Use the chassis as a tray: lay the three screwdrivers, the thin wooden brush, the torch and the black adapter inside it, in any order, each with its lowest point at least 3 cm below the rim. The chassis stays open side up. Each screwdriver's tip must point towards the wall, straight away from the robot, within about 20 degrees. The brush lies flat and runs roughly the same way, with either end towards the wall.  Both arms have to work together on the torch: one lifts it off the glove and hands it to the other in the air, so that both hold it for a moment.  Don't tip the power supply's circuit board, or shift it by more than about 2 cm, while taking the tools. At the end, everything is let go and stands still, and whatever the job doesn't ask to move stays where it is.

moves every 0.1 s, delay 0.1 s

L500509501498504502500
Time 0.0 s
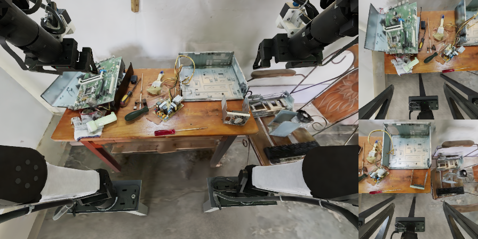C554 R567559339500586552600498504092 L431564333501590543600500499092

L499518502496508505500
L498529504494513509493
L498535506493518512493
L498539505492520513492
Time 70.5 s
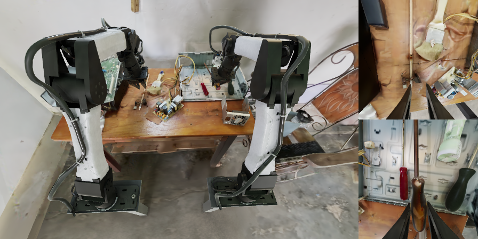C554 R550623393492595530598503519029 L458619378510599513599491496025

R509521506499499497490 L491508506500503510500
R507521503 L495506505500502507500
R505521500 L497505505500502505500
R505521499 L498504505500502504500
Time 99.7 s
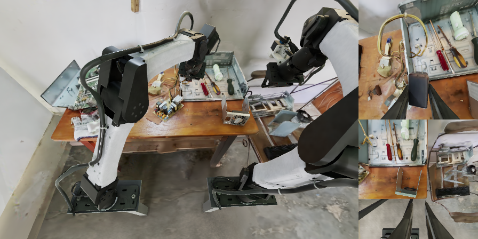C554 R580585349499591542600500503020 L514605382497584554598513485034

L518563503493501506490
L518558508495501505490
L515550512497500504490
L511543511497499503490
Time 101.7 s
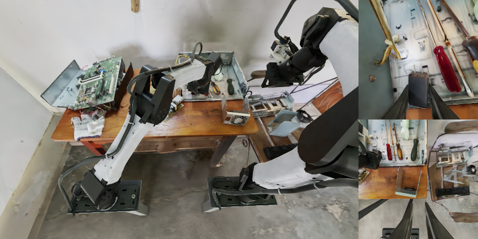C554 R580585349499591542600500503020 L523632389493587549597517483034

L500502499
hold
hold
hold
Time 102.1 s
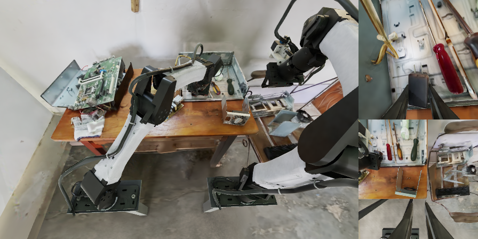C554 R580585349499591542600500503020 L523633388492587549597518483033

L499501499500500500518
L499501499500500500518
L499501499499500500516
L498502498
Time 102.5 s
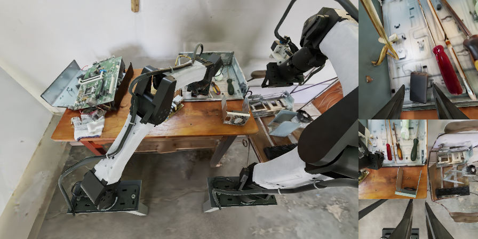C554 R580585349499591542600500503020 L523633389493586550597518483050

L499502498
L499502498
L499489495
L500476491500500499500
L499458485
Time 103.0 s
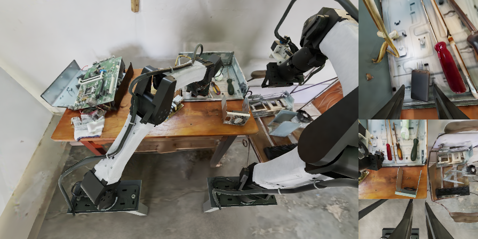C554 R580585349499591542600500503020 L522633387491588547597519483050

L498441480504500497500
L491427471505500496500
L485421467507500495500
L478426462506499495500
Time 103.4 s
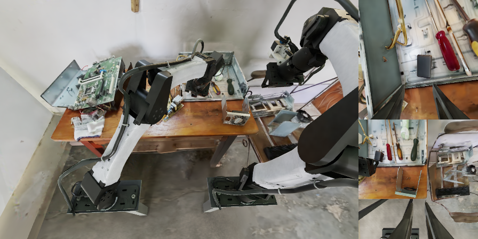C554 R580585349499591542600500503020 L518621377490588546596520482050

L476433461505499496500
L477443463503499498500
L479449465503500498500
L488463478503500498500
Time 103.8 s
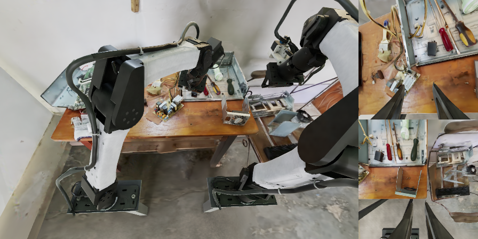C554 R580585349499591542600500503020 L511607366490588546597520483050

L494474489504500497500
L498484497503500498500
L498488498
L499486499503500498500
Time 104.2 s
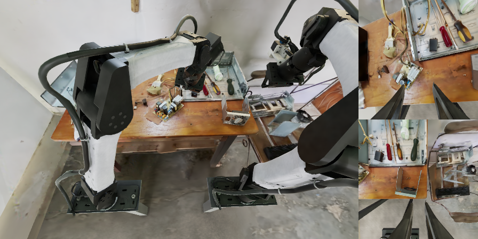C554 R580585349499591542600500503020 L509602362491588547597519483050

L499486499503500498500
L499486499503500498500
L499488499503500498500
L500493499
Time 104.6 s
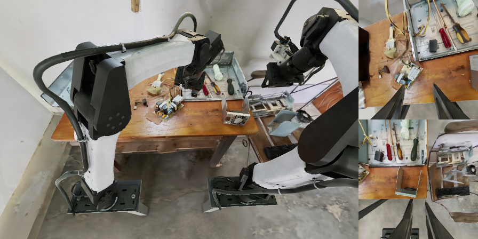C554 R580585349499591542600500503020 L509600362492587548597518483050

hold
L501502501
L501503501
L501502501
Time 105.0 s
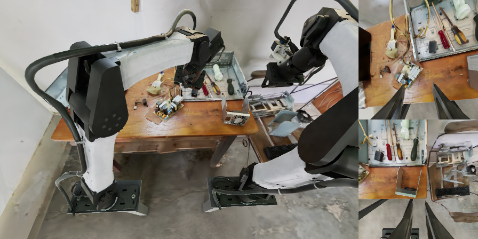C554 R580585349499591542600500503020 L509598362492587549597518483050

L500502500
hold
hold
hold
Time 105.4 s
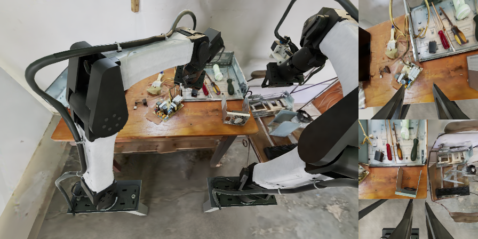C554 R580585349499591542600500503020 L509598362492587549597518483050

hold
hold
hold
hold
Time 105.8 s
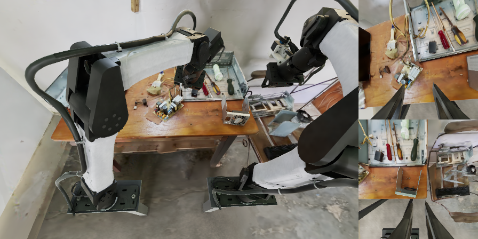C554 R580585349499591542600500503020 L509598362493587549597518483050

hold
hold
hold
hold
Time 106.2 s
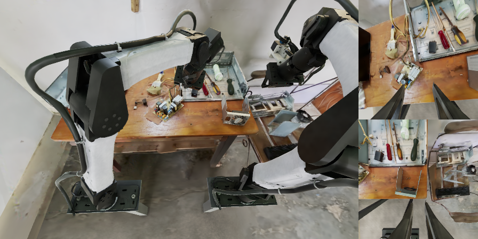C554 R580585349499591542600500503020 L509598362493587549597518483050

done
